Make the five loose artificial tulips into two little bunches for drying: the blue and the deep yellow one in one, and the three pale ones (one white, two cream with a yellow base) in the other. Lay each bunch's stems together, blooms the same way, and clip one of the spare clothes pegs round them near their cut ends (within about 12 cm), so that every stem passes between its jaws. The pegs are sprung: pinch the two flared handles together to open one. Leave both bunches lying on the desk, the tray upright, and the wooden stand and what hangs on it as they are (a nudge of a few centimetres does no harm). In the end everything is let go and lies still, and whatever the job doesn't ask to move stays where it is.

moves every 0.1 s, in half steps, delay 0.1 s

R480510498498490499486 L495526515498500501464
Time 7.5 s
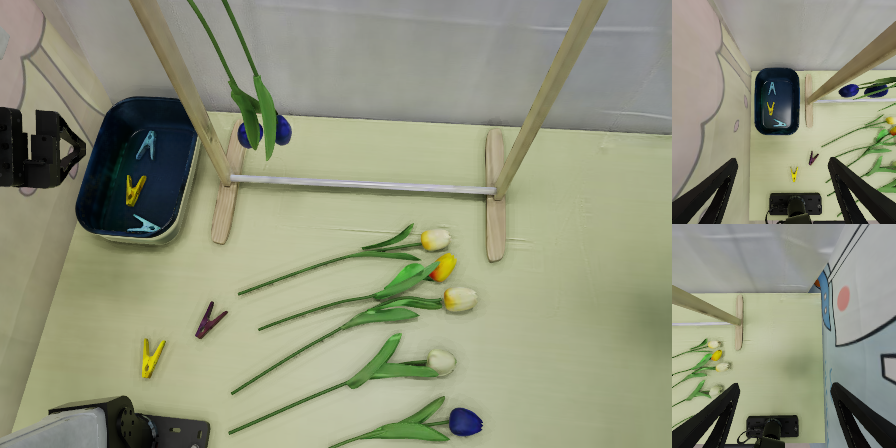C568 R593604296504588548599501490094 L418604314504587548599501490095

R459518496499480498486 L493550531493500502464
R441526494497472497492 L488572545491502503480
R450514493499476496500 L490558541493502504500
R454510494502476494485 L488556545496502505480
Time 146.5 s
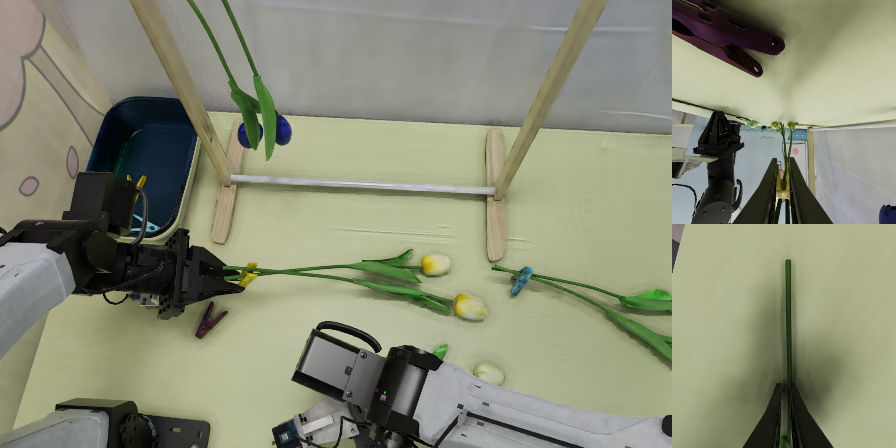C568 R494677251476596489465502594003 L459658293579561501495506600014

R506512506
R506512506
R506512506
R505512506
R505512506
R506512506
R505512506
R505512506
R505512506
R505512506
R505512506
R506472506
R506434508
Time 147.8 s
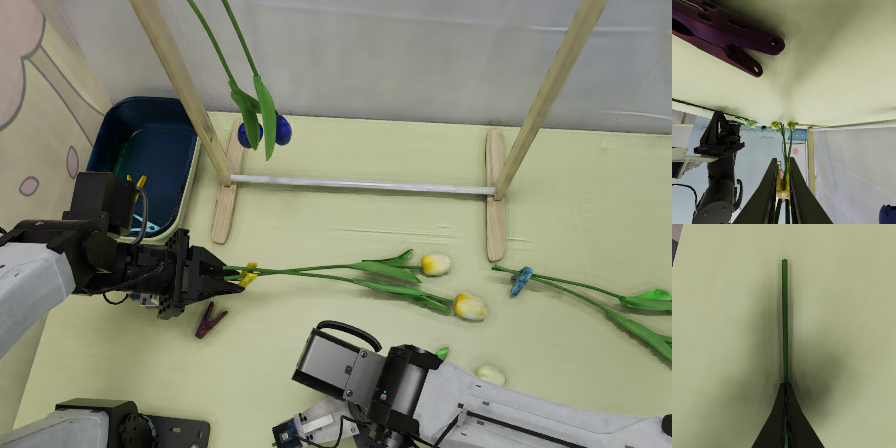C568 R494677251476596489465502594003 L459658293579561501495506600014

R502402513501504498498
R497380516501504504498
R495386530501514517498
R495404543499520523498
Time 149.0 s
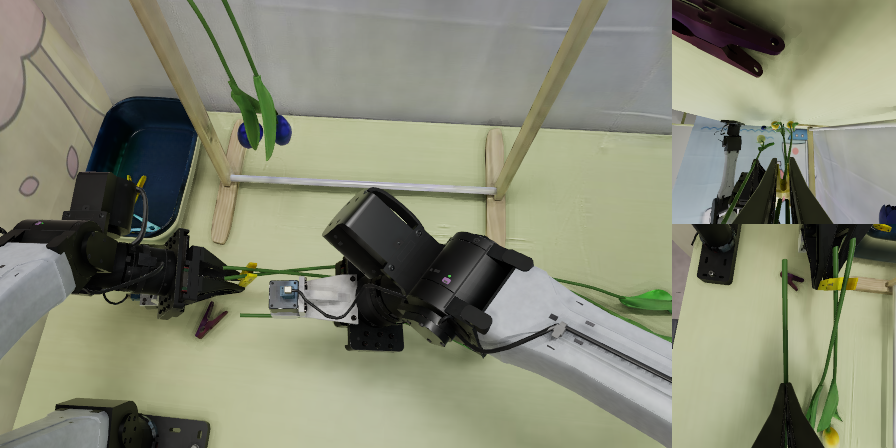C568 R489648281447585502502499600003 L459658293579561501495506600014

R454454540500516535498
R459462538501514532498
R463480531501512525498
R468494522499506516498
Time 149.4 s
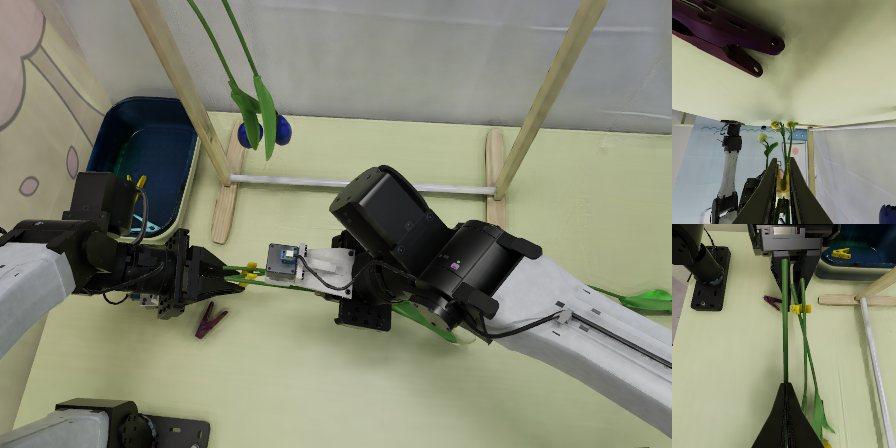C568 R485645287438578508510498600003 L459658293579561501495506600014

R471502514498502512498
R474500511498502512498
R476492511500502513498
R478490510500500513498
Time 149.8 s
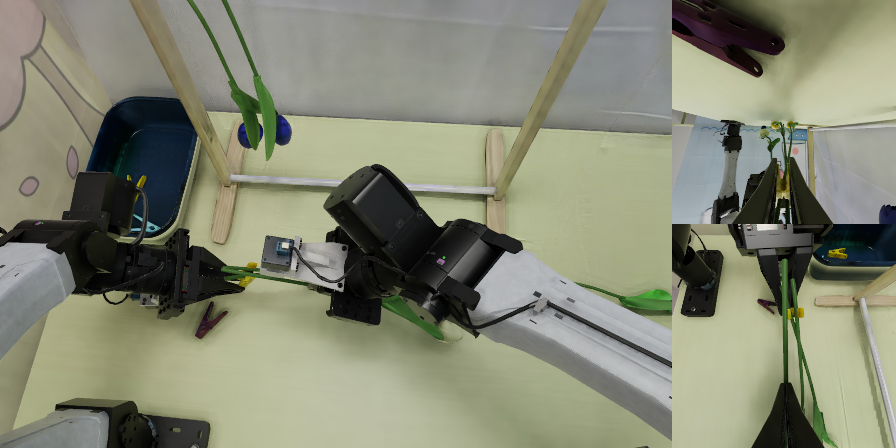C568 R483648288437577508511499599003 L459658293579561501495506600014

R478494510501500511498
R481496509499500510498
R482490505500500508498
R484484504500500508498
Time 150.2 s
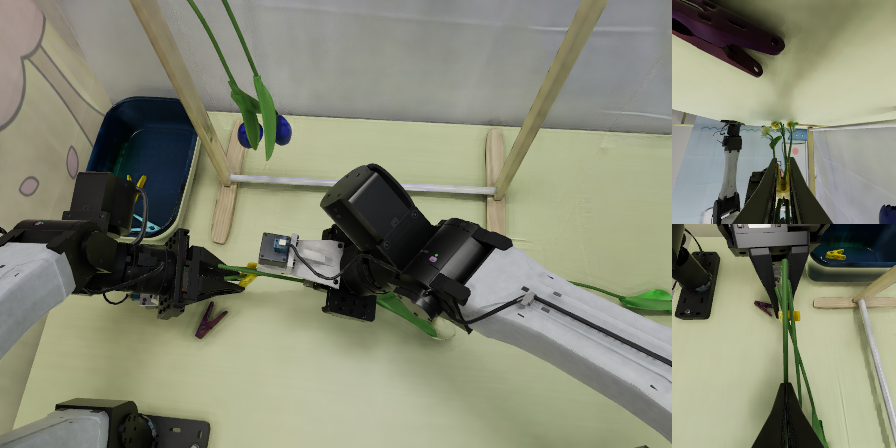C568 R481650290437577508511499599003 L459658293579561501495506600014

R487480502501500509498
R487480502501500511498
R487478502501500511498
R487480500500500508498
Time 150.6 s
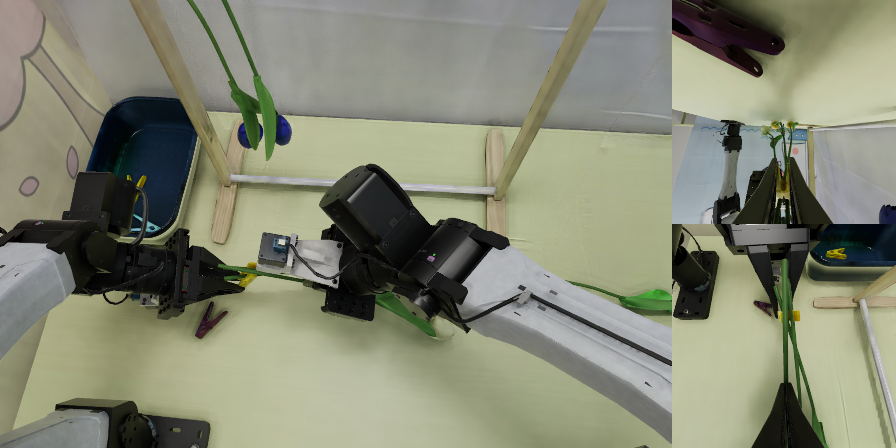C568 R481650290437577508511499599003 L459658293579561501495506600014

R487480500500500508498
R489482501500500508498
R487480500500500508498
R488482498500500508498
R487482500500500508498
R487480500500500508498
R488482498500500508498
R488480498500500508498
R487480500500500508498
R487480500500500508498
R487480500500500508498
R488480498500500508498
R488482498500500508498
R489482501500500508498
